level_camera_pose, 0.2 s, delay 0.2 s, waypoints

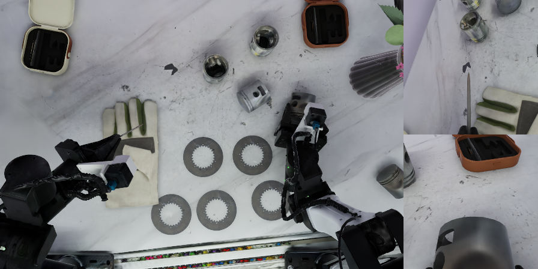R 252 837 96, 16 41 90, 98 -1 -17, 57. L -152 672 20, 56 55 62, 34 53 -78, 2. Camera 865, 2 100 5, 100 -2 0
R563709274516541590598499483057 L462668255556555562534553422002

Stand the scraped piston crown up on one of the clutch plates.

R564708261515566573599488491016 L462668255557555561534552422000
